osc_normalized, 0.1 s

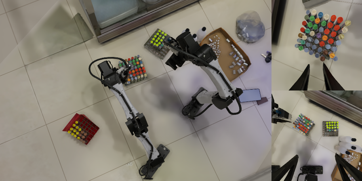R 267 -259 308, 46 1 -89, 0 -100 -1, 92. L 453 -55 119, 4 -44 -89, -97 21 -14, 30. Camera 179 174 1436, 11 -16 -98, -80 -60 0

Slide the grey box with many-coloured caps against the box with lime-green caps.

[0.000, 0.000, 0.000, 0.000, 0.000, 0.000, -1.00, 0.000, 0.000, -0.008, 0.005, 0.003, 0.000, 0.35]
